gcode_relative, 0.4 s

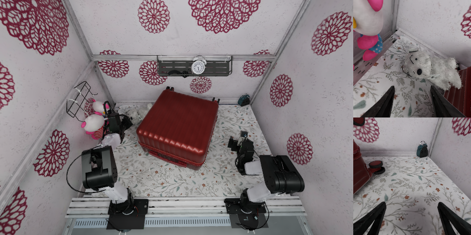R 361 -346 83, 93 -22 -30, -20 -98 7, 92. L 462 390 138, 83 11 -55, 36 -86 36, 66. Camera -125 59 894, 63 -1 -77, -1 -100 0

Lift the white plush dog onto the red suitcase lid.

T2 G91 G1 X26.3 Y-30.5 Z2.5 A-14.7 B7.2 C-1.5 S62.2
